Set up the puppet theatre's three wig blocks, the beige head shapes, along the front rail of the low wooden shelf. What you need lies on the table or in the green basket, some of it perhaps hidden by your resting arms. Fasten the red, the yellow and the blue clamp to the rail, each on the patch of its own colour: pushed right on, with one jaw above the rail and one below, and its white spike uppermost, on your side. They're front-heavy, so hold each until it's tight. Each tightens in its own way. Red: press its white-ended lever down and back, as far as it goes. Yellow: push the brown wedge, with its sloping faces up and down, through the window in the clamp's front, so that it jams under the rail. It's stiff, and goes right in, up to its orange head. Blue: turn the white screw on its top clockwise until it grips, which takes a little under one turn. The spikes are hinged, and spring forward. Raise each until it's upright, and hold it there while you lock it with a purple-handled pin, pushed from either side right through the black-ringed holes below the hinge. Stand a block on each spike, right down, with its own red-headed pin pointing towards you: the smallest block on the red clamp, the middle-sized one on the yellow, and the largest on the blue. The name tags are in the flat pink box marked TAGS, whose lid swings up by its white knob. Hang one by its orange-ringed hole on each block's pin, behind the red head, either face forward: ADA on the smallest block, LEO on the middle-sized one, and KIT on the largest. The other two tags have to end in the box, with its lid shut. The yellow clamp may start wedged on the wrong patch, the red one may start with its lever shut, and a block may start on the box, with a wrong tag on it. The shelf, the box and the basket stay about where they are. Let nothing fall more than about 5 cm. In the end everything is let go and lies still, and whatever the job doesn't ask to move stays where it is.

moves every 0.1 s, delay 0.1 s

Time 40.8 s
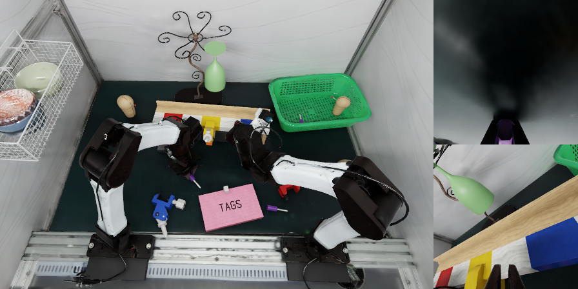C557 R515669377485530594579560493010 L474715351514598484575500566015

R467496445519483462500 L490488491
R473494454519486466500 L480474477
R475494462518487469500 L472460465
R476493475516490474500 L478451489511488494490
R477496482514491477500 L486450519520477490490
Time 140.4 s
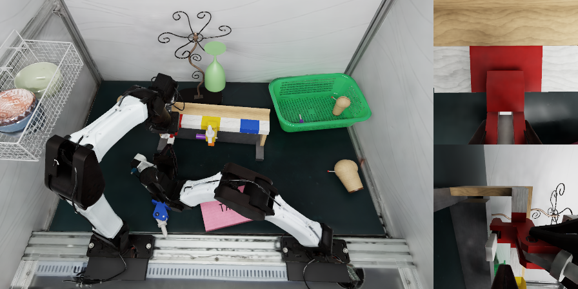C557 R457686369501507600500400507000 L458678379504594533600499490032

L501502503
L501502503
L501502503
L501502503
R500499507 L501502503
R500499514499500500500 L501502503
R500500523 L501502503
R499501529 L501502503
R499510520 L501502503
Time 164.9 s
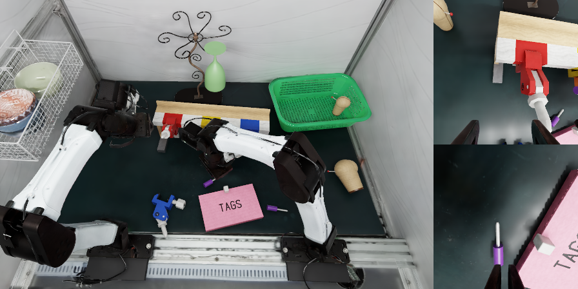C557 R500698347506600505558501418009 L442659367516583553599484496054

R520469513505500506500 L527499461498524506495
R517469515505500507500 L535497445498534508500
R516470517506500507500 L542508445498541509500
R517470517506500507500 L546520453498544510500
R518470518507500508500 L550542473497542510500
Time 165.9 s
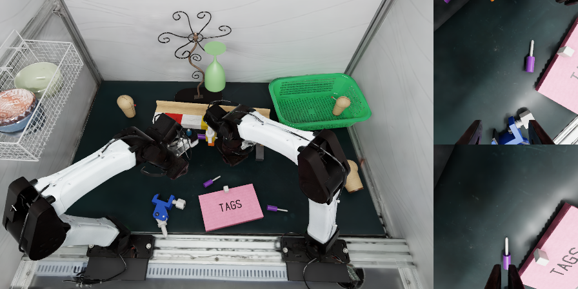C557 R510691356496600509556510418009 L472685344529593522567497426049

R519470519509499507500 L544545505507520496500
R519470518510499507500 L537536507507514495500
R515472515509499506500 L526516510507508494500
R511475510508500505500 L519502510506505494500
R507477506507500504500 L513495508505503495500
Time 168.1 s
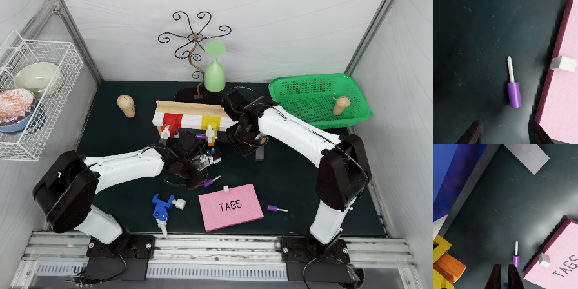C557 R517683362488598519555522420009 L486702344536591520548500413049

hold
L500502497500497500500
L502505495500494500500
L503507492500490500500
L501511491500485500500
L499518495500487501500
L499521502500490501500
L498517506501492501500
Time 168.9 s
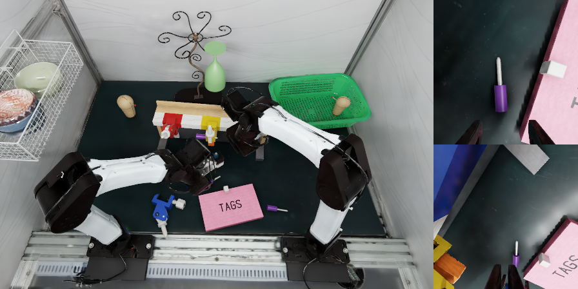C557 R517683362488598519555522420009 L489704341535591521554498416049

L499517507501494501500
L499516506501496500500
L499517505501497501500
L498517504501497501500
L496513502501497501500
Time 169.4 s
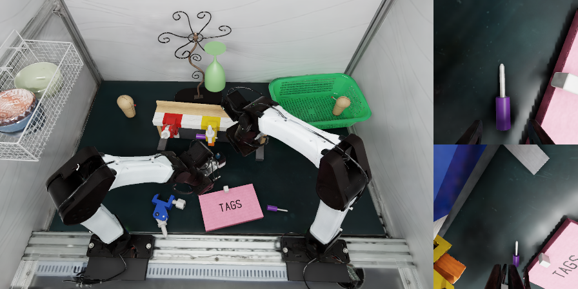C557 R517683362488598519555522420009 L491709343534591522557498418049

L496511502501497501500
L496512502501497501500
L496514502501497501500
L496515502501498502500
L495512501500498502500
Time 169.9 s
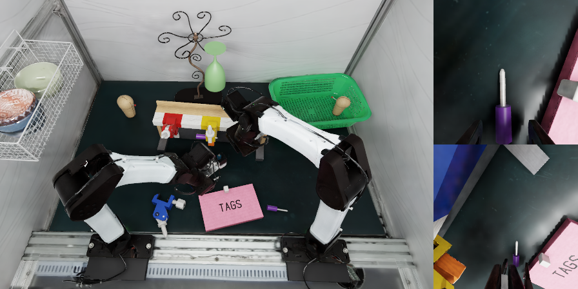C557 R517683362488598519555522420009 L492712344535591523557498418049

L495508501
L494505500
L494504500
L495504500501498501460
L495504500501498501460
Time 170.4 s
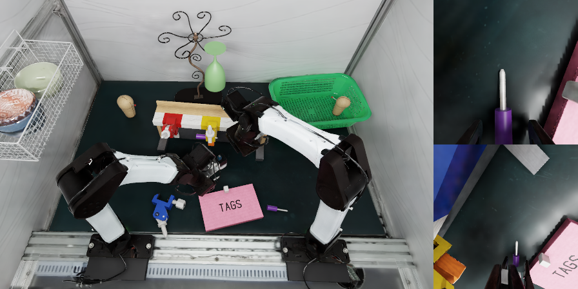C557 R517683362488598519555522420009 L493714344535591522557498418039

L494504500501498501470
L494504499500498502485
L494504498500498502486
L493504498499498503486
L493504498499499503490
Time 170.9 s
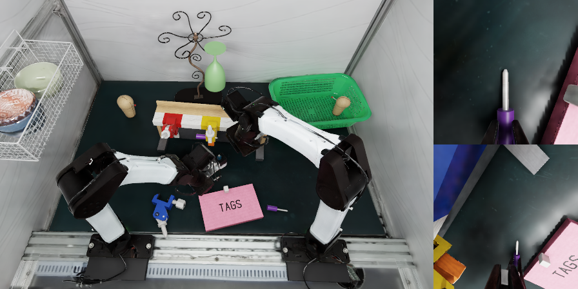C557 R517683362488598519555522420009 L493714344536590524558498419015

L493504498499499503490
L493504498499499503490
L494504497499500503490
L494504497499500503490
L494504497499500503490
L494503497499500503490
L493504497499499503490
L494496497499499503490
L494489498499499503490
L494475500500501501490
L498462503501503497490
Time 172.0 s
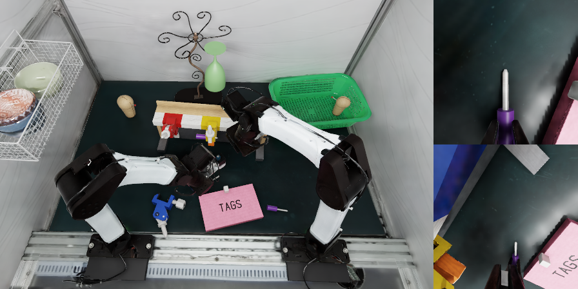C557 R517683362488598519555522420009 L491714344532591525560500420015

L503447509505507492490
L509436515509510486490
L508430518513515482490
L507430516516519480490
L506431515519521481490
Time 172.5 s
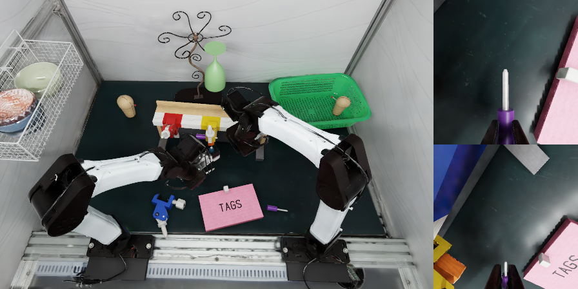C557 R517683362488598519555522420009 L486699346538588528556503417015

L507433512521522481490
L506439509522523483490
L505442507523522484490
L504445506524521485490
L505444506526520486490
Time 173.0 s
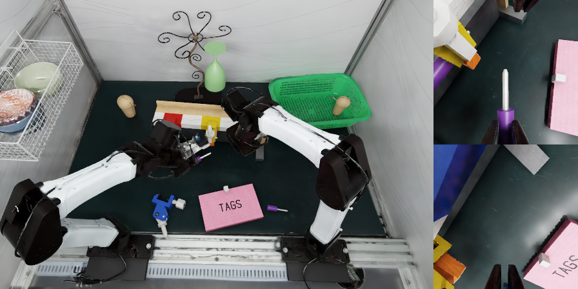C557 R517683362488598519555522420009 L482681351556574537543512410015

L505444507527519486490
L504444507528518487490
R497501496505495497500 L502445509529516488490
R495501492509490495500 L500444511530515488490
R493500487518482491500 L498443513532514488490
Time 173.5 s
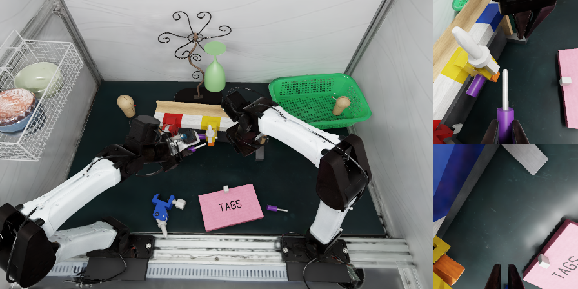C557 R517684362489598519556522420009 L478670354567560545533530410015

R489495484525475489500 L496443514533514489490
R486489487532472487500 L493442516535513490490
R484486493536471486500 L491442518537512491490
R475480502540471486500 L485446524538510493490
R467476508541472486500 L480450529538508494490
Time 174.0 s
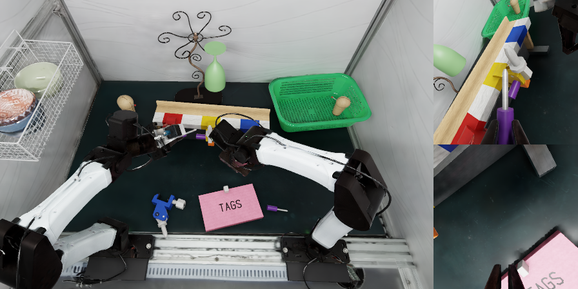C557 R514685351495591541582527450009 L471660362572541556533550420015

R451468517542475486500 L474460533538507497490
R440463522542478487500 L471470533537506500490
R432465524539482487500 L467482528537506505490
R426466524535486488500 L464486524539506509490
R427468522532490490500 L461497517540506515490
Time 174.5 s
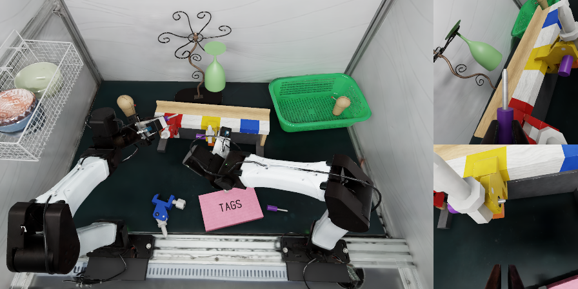C557 R495678353491567574597521492009 L455660377569524568537570439015

R430470518529492492500 L460505512541505520490
R441477513525495493500 L460516502541505527490
R448482510521497494500 L459522495542504532490
R458486508518498495500 L466516490539504532490
R464489506515499496500 L474509488536505531490
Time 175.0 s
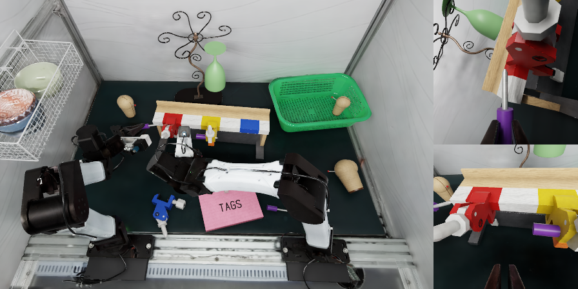C557 R471673359489546588599509508009 L435678380560518578521590462015

R471492505512499497500 L490489493531508524490
R473493504511500498500 L499479497525509517490
R477494504509500499500 L505476500519509511490
R479496503508500500500 L505480499514507507490
R483497504506500500500 L504483499511507505490
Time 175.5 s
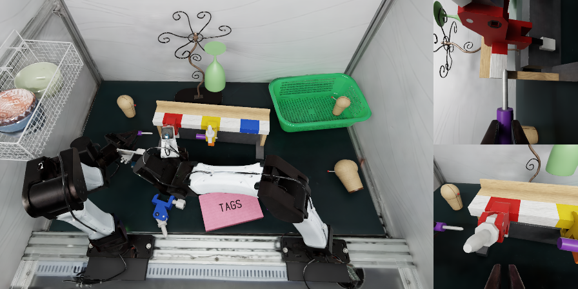C557 R463672361490536593599502510009 L429682378558514581502598482015

R485497505505501501500 L504485499509506504490
R486497504505501501500 L503488499507505503490
R487498505504501502500 L502490501505504502490
R488499505504500502500 L501493502503502501490
R489500506504500502500 L500495502
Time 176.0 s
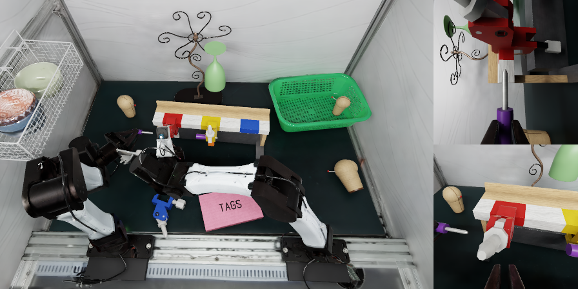C557 R460672362490534594599500511009 L430679378561510578498599489015

R490499506503500502500 L499498501
R491500507503501502500
R491501507503501502500
R491501508503501502500
R492500507502501502500
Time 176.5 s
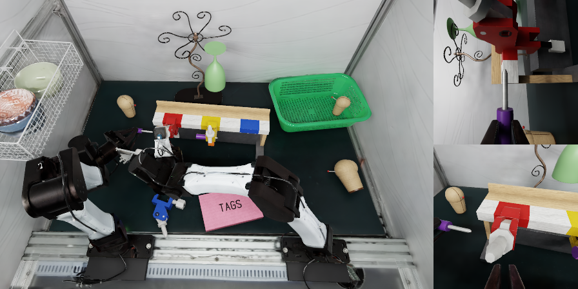C557 R458673363489532594599499512009 L430678378562509578498600491015

R493499506502501502500
R493498504502501503500
R493499503502500502500
R494499503502501502500
R494499503502501502500
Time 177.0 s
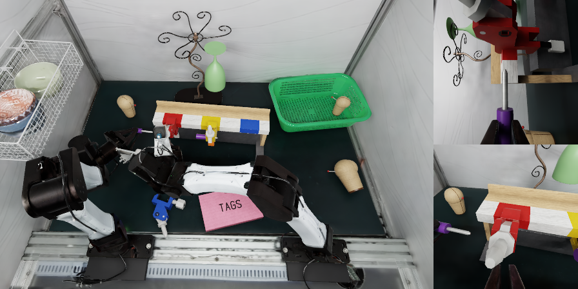C557 R458673364490532594599499511009 L430678378562509578498599490015

R495500503
R497500502
hold
R499498501
hold
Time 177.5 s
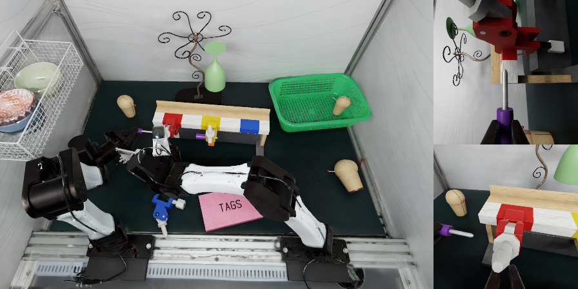C557 R456673364490530595599500511009 L430678378562509578498599490015

hold
hold
R500502500
hold
hold
hold
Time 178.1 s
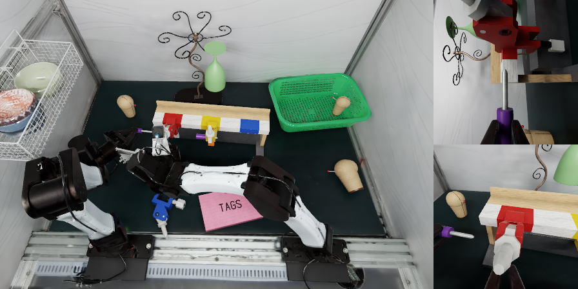C557 R456673365490530595599501510009 L430678378562509578498599490015

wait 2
R499497499500500501500
R498493498
R499487500501500503500
R501483501501500504500
R502480502501501505500
R502474504502501507500
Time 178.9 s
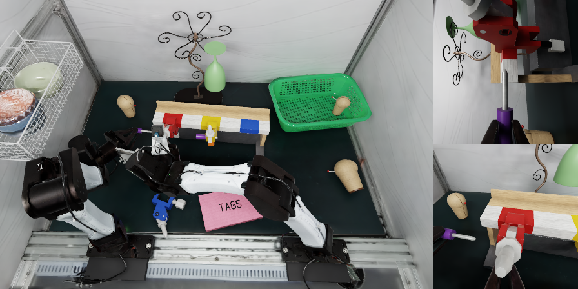C557 R456671365490530595599501510009 L430678378562509578498599490015

R502472506502502507500
R503470509502502508500
R503471512502503508500
R504475514502503509500
R504477515502503508500 L507501500
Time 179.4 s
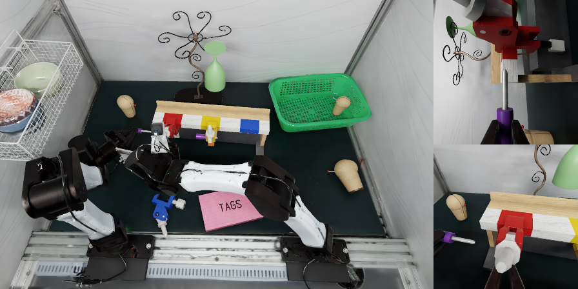C557 R456670366491529595600501509009 L430678378562509578498599490015

R504481515502503508500 L513501499
R503483515502503508500 L517501499
R503485515501502507500 L518501497
R503486514501502507500 L512503497
R503487513501502506500 L510504496500499499490
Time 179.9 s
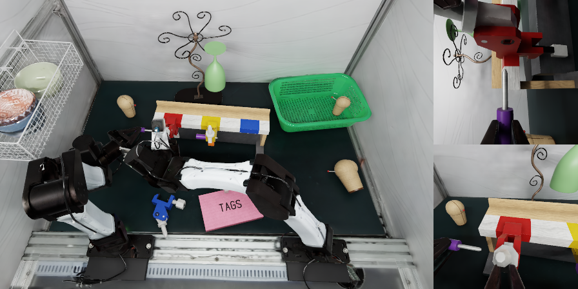C557 R456667367492528596600503508009 L433677378561509578498599490015

R503489512501502506500 L510504496
R502490511501501506500 L513504495
R502491510501501505500 L513503496
R503491510501501505500 L512503496500499499490
R502492508500501504500 L509502496
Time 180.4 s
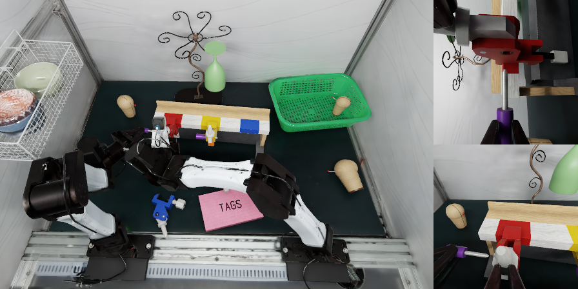C557 R457666369492527596600505507009 L436678378561509579499599490015

R502494506500501503500 L506502496
R502494506 L504501497
R502496505 L504502496
R502498503 L504502496
R502499501 L505503496
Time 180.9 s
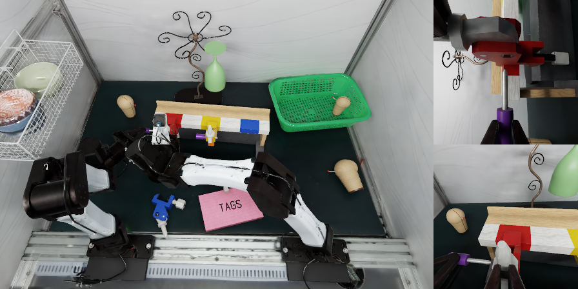C557 R457665370492526596600507506009 L437678378560508580499599490015

L504502497
L503501498
hold
hold
hold
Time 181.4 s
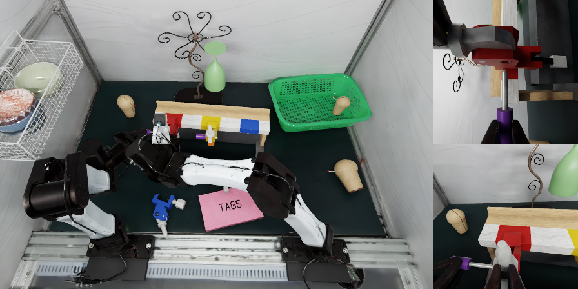C557 R457664370492526596600508506009 L438678377560508579499600491015

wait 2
L500502499
L503502499
L506502499
L507501500
L507500500
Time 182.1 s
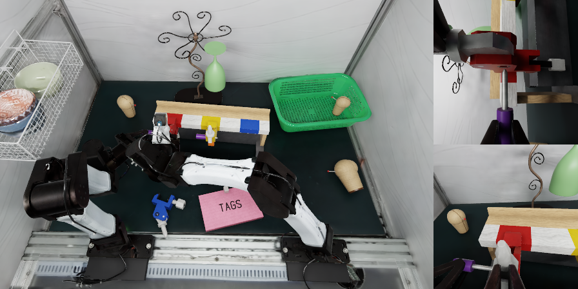C557 R457664370492527596599509506009 L440678376561508579499600490015

L506499501
L506499500
L507500500
L508500499
L507500500
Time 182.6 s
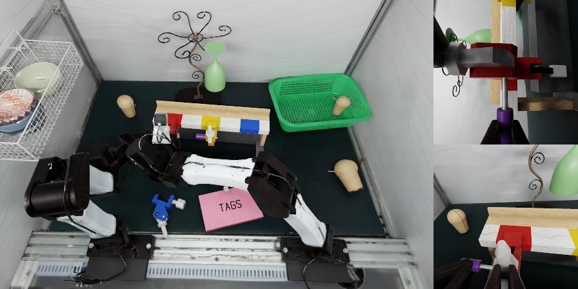C557 R457664370491527596599509506009 L443678376561508579499600491015

L507501499
L506501500
L506501499
L506501500
L507501499
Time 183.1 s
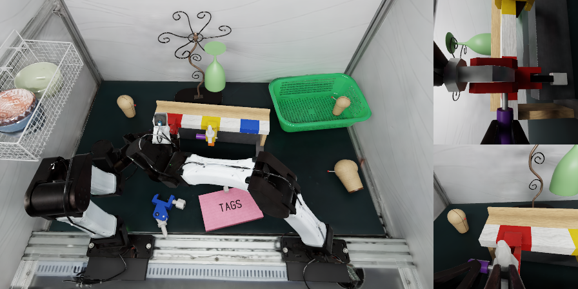C557 R457664370491527596599509506009 L446678376561508579499600491015

L507501500
L507500500
L507500500
L507500500
L504500500
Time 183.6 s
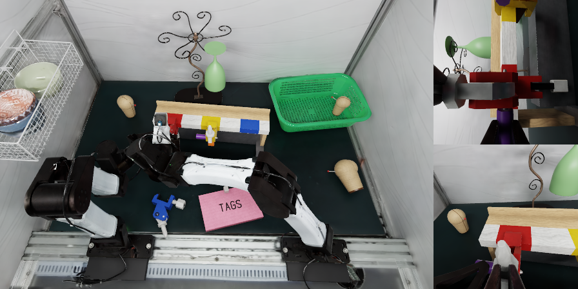C557 R457664370491527596599509506009 L449678376561508579499600491015

hold
hold
hold
L500501500499500500514
L500501500499500500514
L500500500499500500512
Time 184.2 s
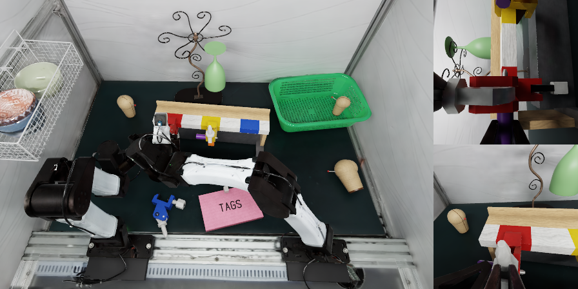C557 R457664370491527596599509506009 L450678375560508579499600491021

hold
hold
hold
R501494488500500502500
R501488476500500504500
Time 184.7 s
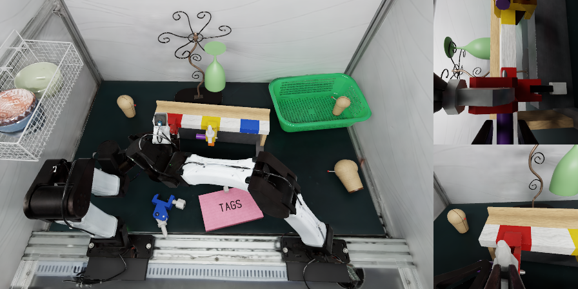C557 R457664370491527596599509506009 L450678375561509579499599490027

R498469472498499518500 L492500490499500499500
R493448471497497534500 L484499480
R493431482495494545500 L486506472488500492540
R497426490493491549500 L494514469478501486540
R513444509492490536500 L509523474469503481523
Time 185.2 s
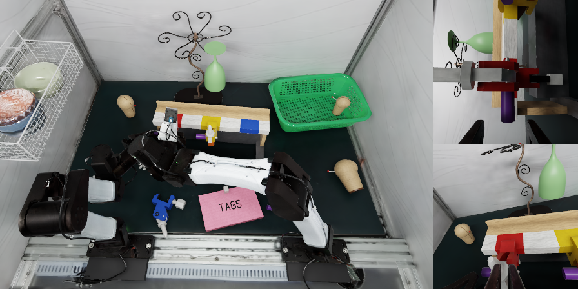C557 R463651367492524597595530501009 L446677371558509581502599487055

R527465525491490522500 L514532478463502478500
R539487535490491507500 L518537482459501478500
R541500533489490498500 L520535484459499479500
R541509524488488491500 L519528487461497481500
R542513518488486488500 L516523490464495483500
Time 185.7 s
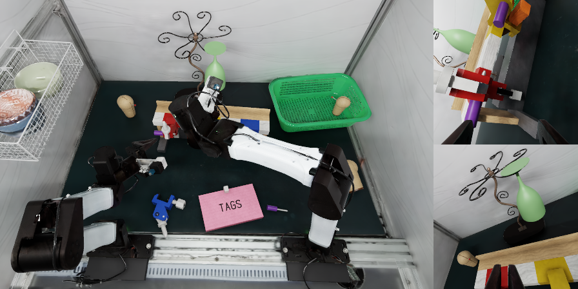C557 R488639382494530595589544492009 L451685363563527573523583449067

R544516512487486486500 L516522489463493485500
R545517508487485486500 L516522486462491486500
R547518503487485487500 L517521482461490488500
R546520499486485488500 L516522479460488489500
R533517494487485492500 L515523473457486491500
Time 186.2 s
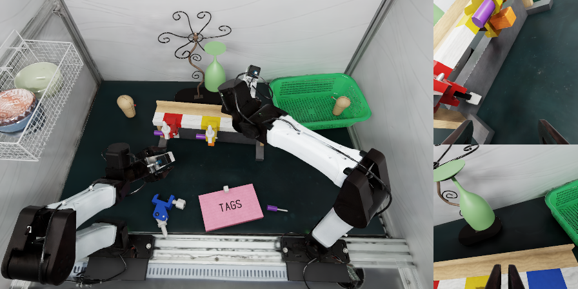C557 R520646389503546589596522485009 L459692357565546560538549421067

R520514492489485495500 L514524468455484493500
R497509492493485499500 L510522460453480497500
R481504493495485502500 L507521454451477501500
R472499495498486505500 L499519445450473507500
R472497497499488506500 L491517440450470512500
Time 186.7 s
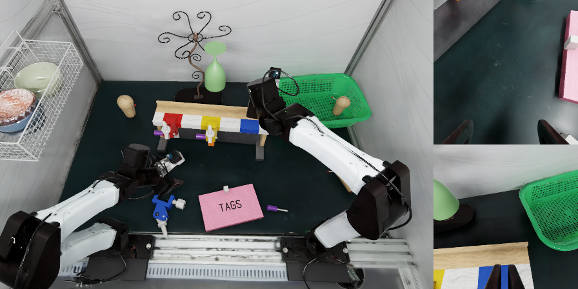C557 R536651388507556582599509486009 L466698343559571539553502415067

R473495498500489507500 L479513435454467519500
R474495498501490507500 L469508433457465524500
R476494499501491507500 L458499437463463530500
R480494500501493506500 L451492443469462535500
R486495501501495505500 L457500462477468532500
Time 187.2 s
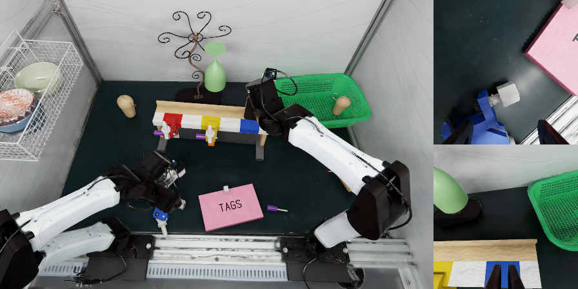C557 R532652387500558582599511492009 L462698321531594512580481443067

R492495501501498503500 L465512478483474528500
R496495502 L474515489489482520500
R498496502 L483508494495490512500
R500497502 L491501498499495506500
L493500498499498504500
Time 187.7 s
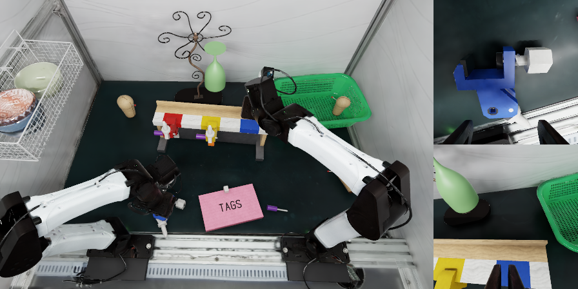C557 R529650387495557582599515496009 L454701315505600501594496467067

R501502500 L494500498499499504500
R501503500 L494500497499500504500
R501503500 L495499498499500503500
R502503500 L497499499
R501503500
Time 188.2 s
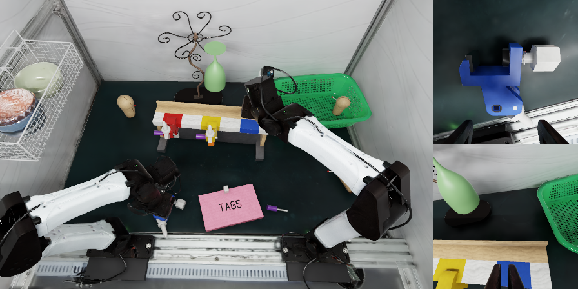C557 R529650387495556582599515496009 L453701314502600501595498469067

R501502500
R501502500
R502503501
R501502500
R501502500
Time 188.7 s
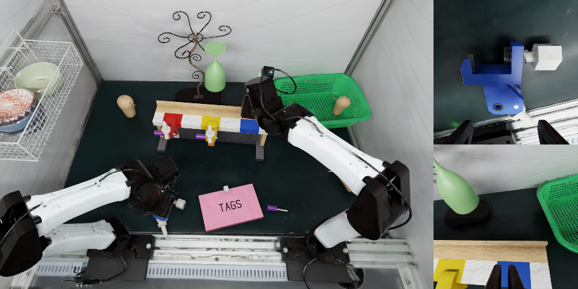C557 R529650387495556583599515495009 L453700314502600501595499469067

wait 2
L500510499
L499519498499501501500
L499519498
L499521498
L501520500
L500521500
L500520500
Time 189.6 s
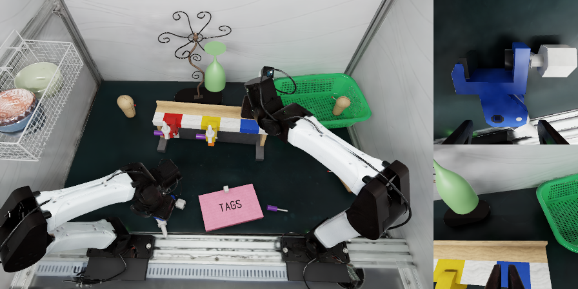C557 R529650387496556582599515495009 L452706314500600499595500469067

L501515500
L501513500
L500513500
L499514499
L499515499
